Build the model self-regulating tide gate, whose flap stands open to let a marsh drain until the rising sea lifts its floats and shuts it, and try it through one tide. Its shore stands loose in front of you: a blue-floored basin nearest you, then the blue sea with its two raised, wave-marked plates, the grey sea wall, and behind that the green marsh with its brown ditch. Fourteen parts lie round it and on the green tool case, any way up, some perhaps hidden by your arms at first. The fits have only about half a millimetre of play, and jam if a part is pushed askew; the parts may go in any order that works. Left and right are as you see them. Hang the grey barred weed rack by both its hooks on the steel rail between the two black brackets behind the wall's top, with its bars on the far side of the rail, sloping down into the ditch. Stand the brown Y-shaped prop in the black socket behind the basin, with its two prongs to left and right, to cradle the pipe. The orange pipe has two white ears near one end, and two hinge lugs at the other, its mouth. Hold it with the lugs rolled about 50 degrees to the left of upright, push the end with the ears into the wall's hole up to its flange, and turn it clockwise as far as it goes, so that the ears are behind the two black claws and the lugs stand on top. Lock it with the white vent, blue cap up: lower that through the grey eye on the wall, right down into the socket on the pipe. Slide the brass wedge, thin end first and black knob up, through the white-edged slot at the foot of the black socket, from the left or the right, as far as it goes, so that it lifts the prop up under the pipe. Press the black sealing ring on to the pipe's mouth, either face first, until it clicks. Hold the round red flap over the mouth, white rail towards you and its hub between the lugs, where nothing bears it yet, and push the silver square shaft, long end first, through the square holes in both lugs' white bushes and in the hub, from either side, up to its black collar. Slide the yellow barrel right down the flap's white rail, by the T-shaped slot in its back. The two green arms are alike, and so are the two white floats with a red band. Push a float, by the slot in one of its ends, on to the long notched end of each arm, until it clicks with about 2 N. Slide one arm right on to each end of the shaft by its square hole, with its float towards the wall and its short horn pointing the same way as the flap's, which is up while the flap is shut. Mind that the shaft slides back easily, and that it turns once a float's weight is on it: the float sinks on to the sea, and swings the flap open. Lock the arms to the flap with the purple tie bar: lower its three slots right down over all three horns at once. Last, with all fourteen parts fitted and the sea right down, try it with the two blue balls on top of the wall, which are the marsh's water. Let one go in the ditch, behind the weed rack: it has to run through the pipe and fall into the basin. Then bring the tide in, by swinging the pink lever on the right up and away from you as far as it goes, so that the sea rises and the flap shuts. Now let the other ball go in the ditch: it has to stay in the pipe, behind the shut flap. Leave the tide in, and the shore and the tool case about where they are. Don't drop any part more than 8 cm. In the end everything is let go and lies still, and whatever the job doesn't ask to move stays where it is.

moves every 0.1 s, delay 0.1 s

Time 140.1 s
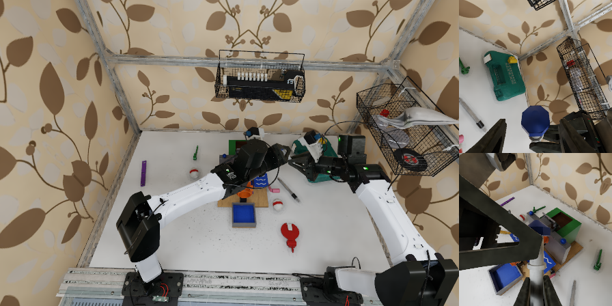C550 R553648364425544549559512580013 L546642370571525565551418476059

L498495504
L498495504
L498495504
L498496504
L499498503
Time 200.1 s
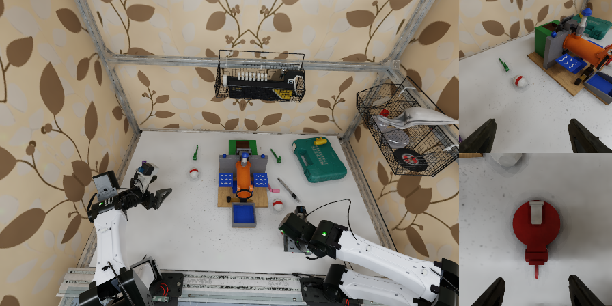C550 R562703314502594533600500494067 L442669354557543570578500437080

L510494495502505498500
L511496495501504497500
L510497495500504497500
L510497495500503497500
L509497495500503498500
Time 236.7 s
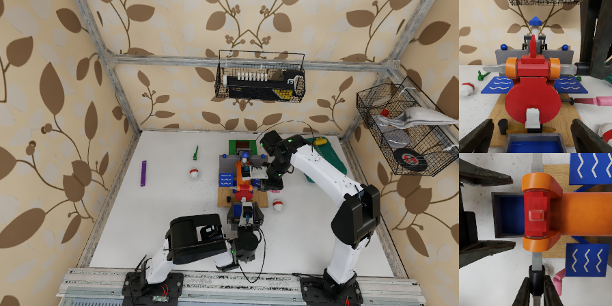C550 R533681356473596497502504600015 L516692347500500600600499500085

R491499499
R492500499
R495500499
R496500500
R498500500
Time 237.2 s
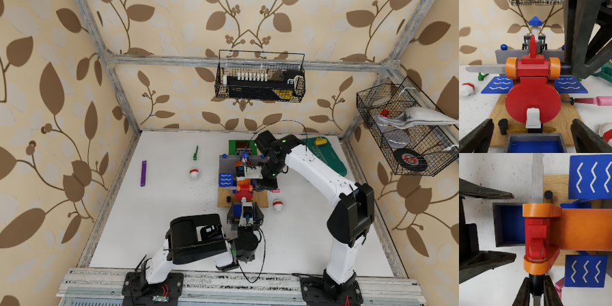C550 R529681356472596497502504600015 L516692347500500600600500500085

R498500500
hold
hold
hold
hold
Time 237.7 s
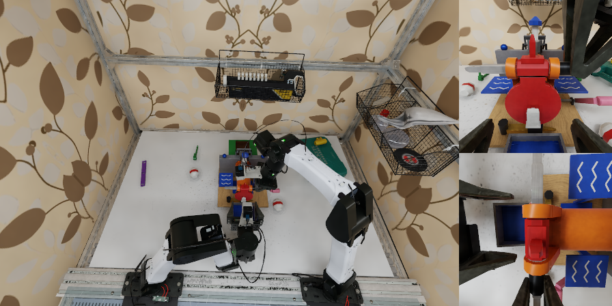C550 R529681356473596496502505600015 L516692347500500600600500500085

hold
hold
hold
hold
hold
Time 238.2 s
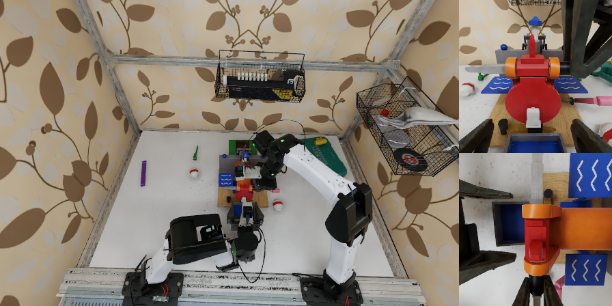C550 R529681356475597497502504600015 L516692347500500600600500500085

hold
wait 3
R498500500500500500490 L503494497499504503500
L507489493498507506500
L508474491498512510500
L508464490498515513500
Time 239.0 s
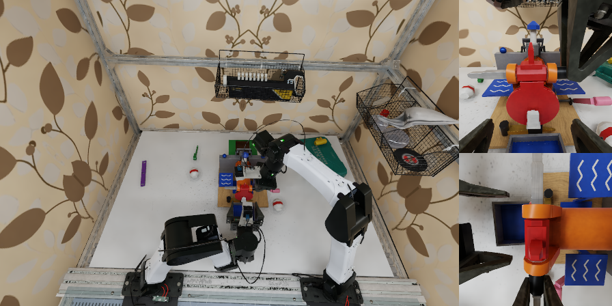C550 R529681356475597497502504600015 L516689346504500600600501496085

L500465497497515516500
L496471503497514517500
L492486508496513520500
L490497511496512521500
R499500500500500501514 L490504512495511521500
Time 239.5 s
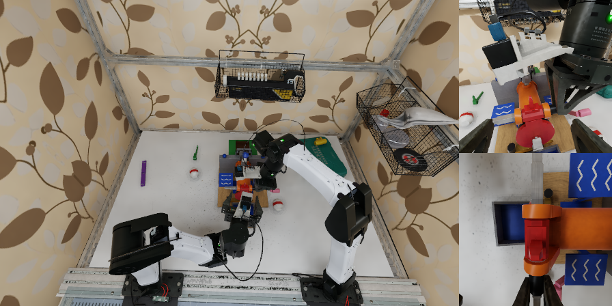C550 R529681356475597497503504600015 L514670345520502598597510480085

R499500500500500501506 L491506510495511519500
R500500500500500500513 L491507509495510518500
R510500502499502499506 L490509508495510517500
R511498501499502499505 L490510507495509515500
R513495500498502498500 L489511507495509514500
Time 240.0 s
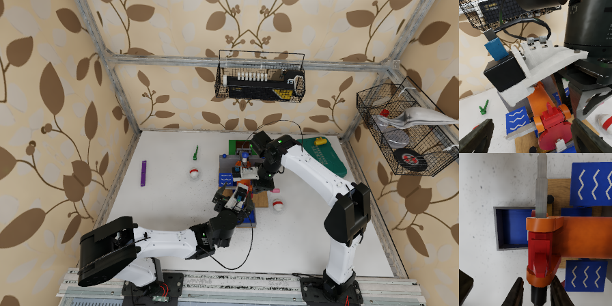C550 R526681356474596497501503600029 L508668349529509595592525469085

R515489500498502498500 L489511506494508513500
R516483499498501498500 L489511506494508513500
R518476502499504498500 L489512504494508512500
R522473505499507498500 L489513504494508512500
R532477515499517498500 L488514502494508511500
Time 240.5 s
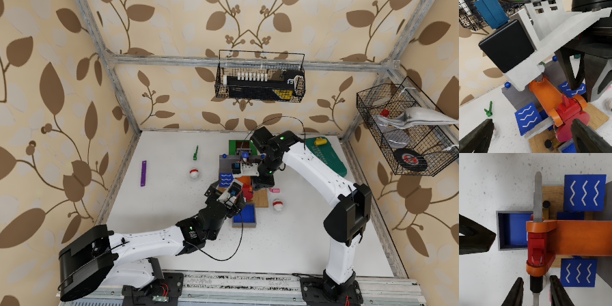C550 R525675357471596499501501600029 L502668352536518592585534460086

R540483523498526499500 L488514502493508511500
R546495528498531499500 L487515501493508510500
R547502529498533499500 L488515500493508510500
R543507528500531500500 L487516499492508509500
R541509527501529500500 L487516498492508509500
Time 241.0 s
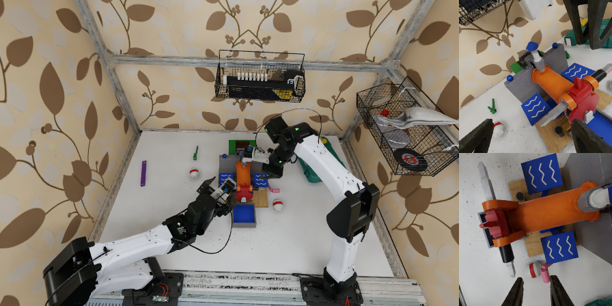C550 R535673366469595505529504596029 L496670353540527588578540452086

R539506528504527501500 L486517497491509509500
R538503531506526502500 L486519495490510509500
R540503534508527502517 L484522491488512509500
R542504537509527503517 L484523488487514509500
R544505539510528503523 L481525481483517507500
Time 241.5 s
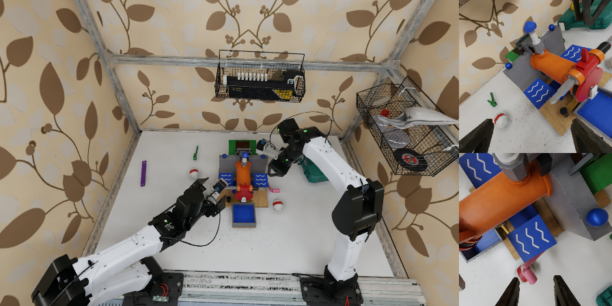C550 R545680376468594514556507582041 L488674352544538581570542442086

R546505541511528503515 L478527476480520506500
R548504543513528503522 L475521471478521500500
R549502544514527503515 L475514467477522494500
R553502549516528503522 L476498470481520486500
R557501553518529504515 L478484475485517480500
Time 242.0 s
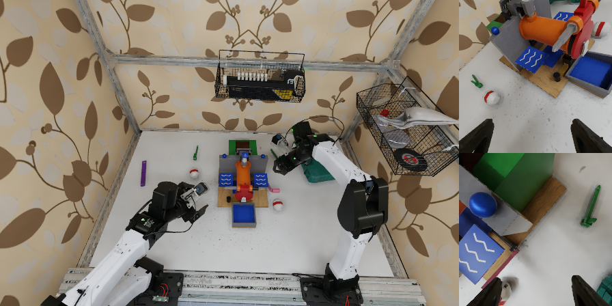C550 R558688389469590531578506562077 L473681347553555564561528426086

R563504554519530504514 L474473488491510477500
R568507554519530503507 L470467498495505476500
R567508551519527502500 L461466509499497479500
R565508547518525501500 L454470516500492482500
R562506542517523501500 L462476513501492487500
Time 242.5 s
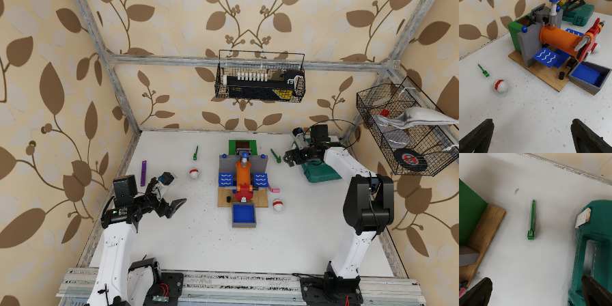C550 R576693406474579556593504537094 L453672349561547564570506428086

R560502539516521500500 L472481511502494491500
R560499536517520500500 L489485505502499494500
R560498533516519499500 L497489503502502495500
R560498530516519499500 L500492502501502496500
R560497530516518498500 L500493501501502497500
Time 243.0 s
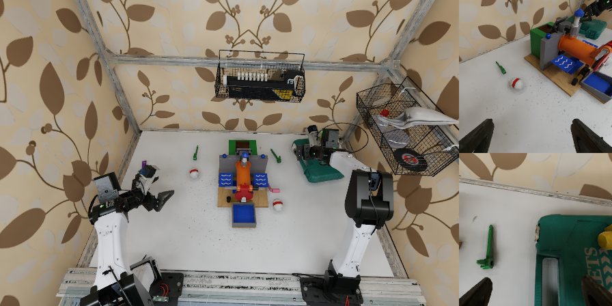C550 R591696418482567572598504520094 L444669353559542569576501435086

R560496528516518498500 L500493501500501497500
R561495527515517498500 L500493501500501497500
R559493526515516497500 L500494501
R557490527514515497500 L500497501
R549485525513513496500
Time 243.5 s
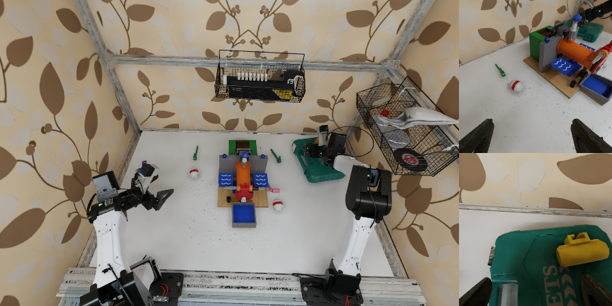C550 R605700427491556582600505508094 L444667353560541569575500434086

R542483521511512496500
R535484512508510496500
R531486506505509496500
R529489503504509496500
R529490502503509496500
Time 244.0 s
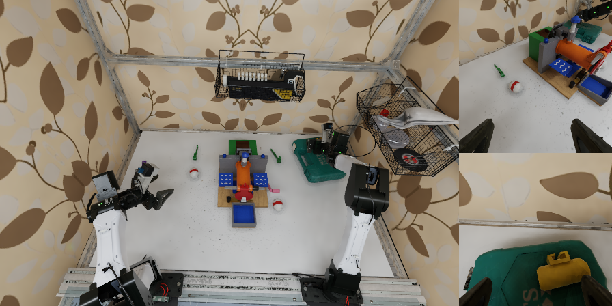C550 R610699433493550587600504505094 L444667353561540568575500434086

R529492501503509496500
R528492501503509497500
R525493501502508497500
R517494501502506498500
R507495501501503499500
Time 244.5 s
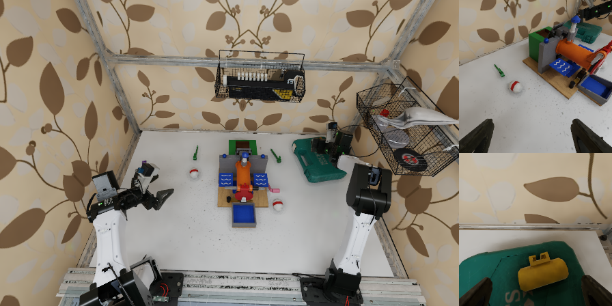C550 R616698433500548588600501499094 L444667353561540568575500434086

R500498500
R498499500
R497499500
R497499500
R498499500
R498499500
R498499500
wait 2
R499503503500500499500
R498506507
R498514514
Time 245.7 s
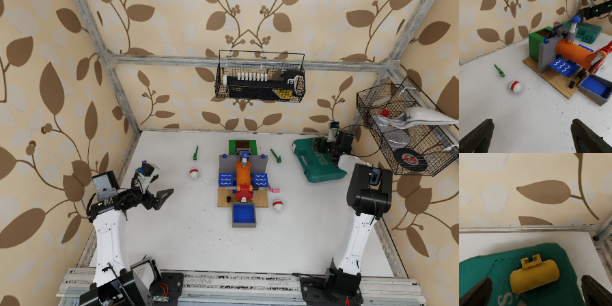C550 R618697434503547588600501497094 L444667353561540568575500434086

R497525518
R496529519
R495526518
R495516514
R496509510
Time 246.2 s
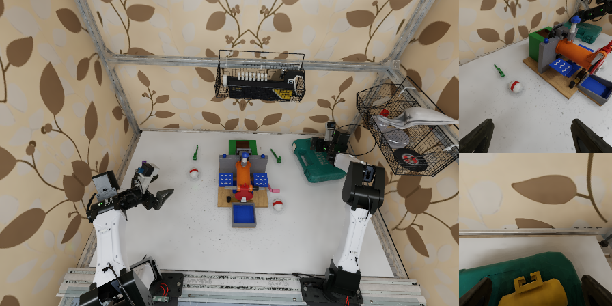C550 R618702441503546589600500496094 L444667353561540568575500434086

R496509504
R496511501
R496514498497500499500
R495515498496500500500
R495515498496499500500
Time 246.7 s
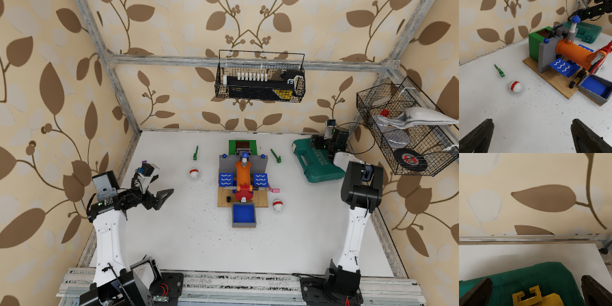C550 R619701443504545589600500496094 L444667353561540568575500434086

R495515498496499500500
R496513498497499500500
R497509498
R499504499
R500502499
